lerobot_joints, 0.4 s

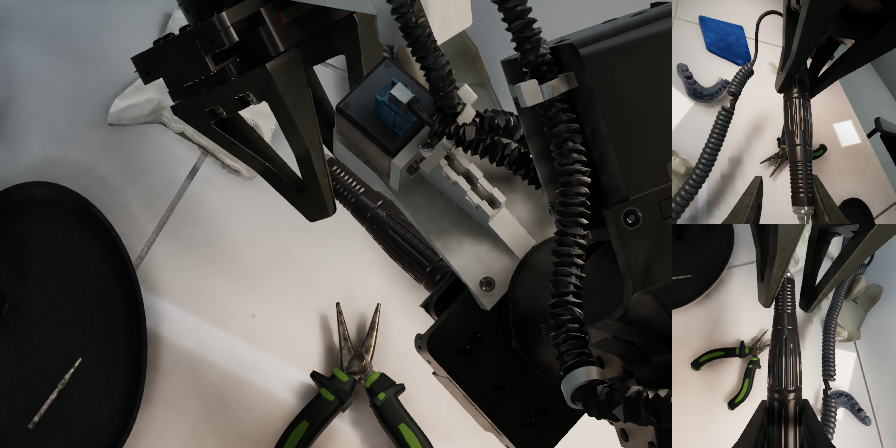R joints 50 86 56 -33 -8 -24, 209 -27 107, 18 43 -89, 96 -26 6, 22. L joints -22 116 74 -63 60 77, 236 55 94, -46 -75 -48, -86 23 45, 33. Camera -24 -77 753, 34 17 -93, 47 -88 1
{"right_j1.pos": 49.8, "right_j2.pos": 86.4, "right_j3.pos": 55.8, "right_j4.pos": -33.2, "right_j5.pos": -8.2, "right_j6.pos": -23.9, "right_grip.pos": 24, "left_j1.pos": -22.2, "left_j2.pos": 116.4, "left_j3.pos": 73.9, "left_j4.pos": -63.5, "left_j5.pos": 60.3, "left_j6.pos": 77.4, "left_grip.pos": 35}

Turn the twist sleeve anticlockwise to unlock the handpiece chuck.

{"right_j1.pos": 49.8, "right_j2.pos": 86.4, "right_j3.pos": 55.7, "right_j4.pos": -33.1, "right_j5.pos": -8.2, "right_j6.pos": -23.9, "right_grip.pos": 0, "left_j1.pos": -22.6, "left_j2.pos": 114.0, "left_j3.pos": 72.7, "left_j4.pos": -63.0, "left_j5.pos": 62.1, "left_j6.pos": 76.3, "left_grip.pos": 34}
